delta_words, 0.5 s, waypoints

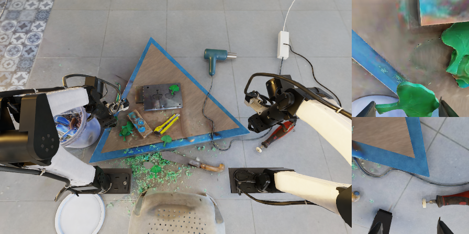R 329 611 168, 0 100 -1, 90 1 44, 51. L -306 709 220, 0 100 -4, 55 -4 -84, 60. Camera 755, 0 95 31, 100 0 0

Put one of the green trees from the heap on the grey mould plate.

R right 0 tipaway 0 open 1 L left 1 up 10 near 2 tipleft 1 close 42
